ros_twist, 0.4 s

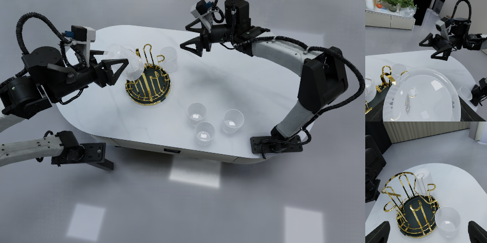R 343 -54 255, 19 95 -27, 96 -24 -17, 93. L 190 150 350, 64 -72 -27, -64 -69 33, 70. Camera -196 -29 854, 35 0 -94, -4 -100 -2

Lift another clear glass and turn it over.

right_twist: {linear: {x: 0.070, y: 0.060, z: -0.103}, angular: {x: -0.49, y: -0.03, z: 0.07}}
right_gripper: {position: 0.094}
left_twist: {linear: {x: 0.004, y: 0.030, z: -0.051}, angular: {x: 0.44, y: 0.10, z: 0.18}}
left_gripper: {position: 0.063}
